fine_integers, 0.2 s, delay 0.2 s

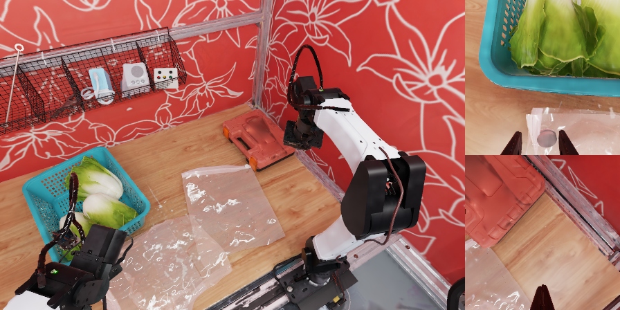R 284 -429 191, 27 -25 -93, -69 -72 0, 0. L 239 199 115, 57 22 -79, 30 -95 -4, 34. Camera -88 2 742, 59 -32 -75, -47 -88 1
28363,-42897,19137,27424,-11028,5221,0,23944,19913,11499,-28210,-4191,-9440,3371

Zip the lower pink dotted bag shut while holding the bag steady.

28363,-42897,19137,27440,-11005,5217,0,23486,17999,17988,-28594,-3788,-9563,3438
